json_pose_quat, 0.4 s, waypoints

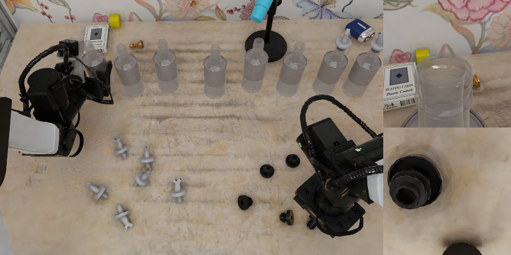R 209 -206 29, 4 2 -100, -76 -65 -4, 45. L 546 272 92, 96 -21 -16, -21 -98 1, 70. Camera -8 0 705, 52 5 -85, 3 -100 -4
{"right": {"position": [0.209, -0.206, 0.029], "rotation": [0.016, -0.909, 0.417, -0.013], "gripper": 0.045}, "left": {"position": [0.546, 0.272, 0.092], "rotation": [0.073, 0.758, -0.078, 0.644], "gripper": 0.070}}

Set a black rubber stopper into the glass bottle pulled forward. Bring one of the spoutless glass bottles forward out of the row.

{"right": {"position": [0.203, -0.210, 0.019], "rotation": [0.003, -0.910, 0.414, -0.002]}, "left": {"position": [0.546, 0.273, 0.090], "rotation": [0.072, 0.760, -0.077, 0.641]}}
